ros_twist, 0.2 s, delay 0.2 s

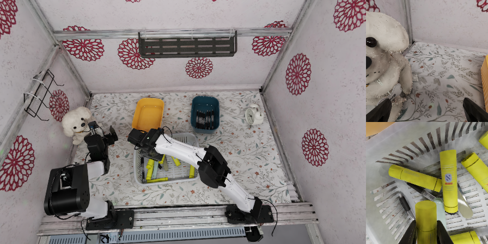R 273 124 90, 23 10 -97, -32 -93 -17, 24. L 395 383 130, 91 27 -30, 29 -96 1, 92. Camera -113 1 951, 55 -3 -83, -4 -100 1

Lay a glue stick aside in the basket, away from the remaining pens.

right_twist: {linear: {x: -0.043, y: -0.204, z: -0.018}, angular: {x: -0.20, y: 0.05, z: -0.84}}
right_gripper: {position: 0.013}
left_twist: {linear: {x: 0.000, y: 0.000, z: 0.000}, angular: {x: 0.00, y: 0.00, z: 0.00}}
left_gripper: {position: 0.092}
